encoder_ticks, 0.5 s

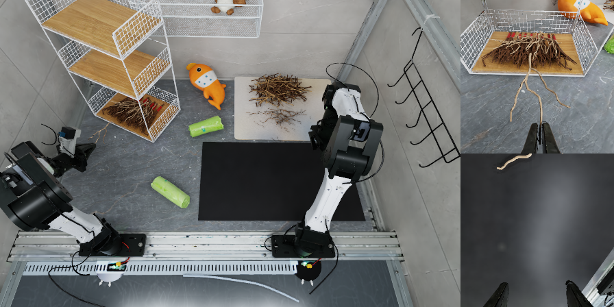R joints -14 115 93 -83 2 63, 307 -383 94, -27 2 -96, -94 -24 26, 51. L joints 46 87 37 -7 60 53, 311 414 108, 81 -42 -41, -45 -89 2, 4. Camera -173 -47 891, 51 -2 -86, 0 -100 3
1891,3354,3105,1100,2074,2765,51,2569,3042,2472,1965,2735,2653,4

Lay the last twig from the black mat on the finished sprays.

1798,3359,3065,1208,2228,3276,59,2571,3043,2472,1965,2736,2655,0
